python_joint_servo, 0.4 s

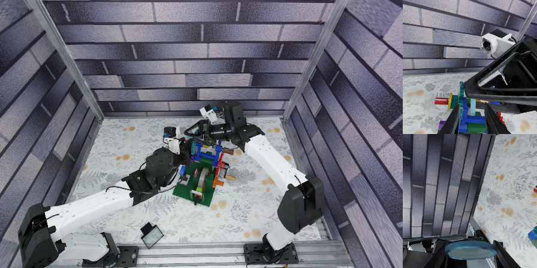R joints 24 94 87 -25 -54 46, 346 -5 329, 13 94 -32, 24 -34 -91, 55. L joints -53 76 58 8 -30 -19, 320 12 325, 90 -40 -16, -36 -90 23, 32. Camera -115 -36 903, 63 -1 -78, -2 -100 0
right.servo_j([0.422, 1.645, 1.512, -0.433, -0.941, 0.807])
right.gripper.move(0.055)
left.servo_j([-0.926, 1.334, 1.007, 0.148, -0.515, -0.328])
left.gripper.move(0.032)

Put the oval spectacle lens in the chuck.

right.gripper.move(0.013)
left.servo_j([-0.915, 1.337, 1.008, 0.155, -0.494, -0.324])
left.gripper.move(0.031)
